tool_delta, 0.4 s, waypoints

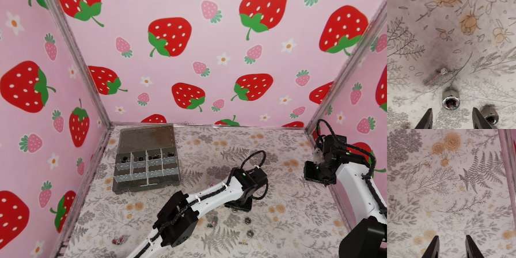R 460 729 398, 9 95 31, 96 0 -28, 31. L 176 848 329, 7 99 8, 96 -4 -27, 46. Camera 890, 0 75 67, 100 0 0

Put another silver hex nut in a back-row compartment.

R500500500500500500500 L496499527505495498501
